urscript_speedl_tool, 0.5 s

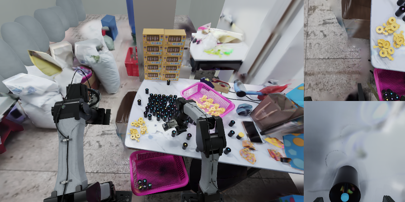R 154 800 474, -20 98 -6, -35 -2 94, 63. L -246 529 379, 1 87 50, 100 0 -2, 92. Camera 846, 0 74 68, 100 0 0

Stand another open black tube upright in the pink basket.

speedl(in_tool([0.000, 0.001, 0.000, 0.00, -0.01, 0.00]), a=5) # right
rq_move(78) # right
speedl(in_tool([0.000, 0.000, 0.000, 0.00, 0.00, 0.00]), a=5) # left
rq_move(0) # left
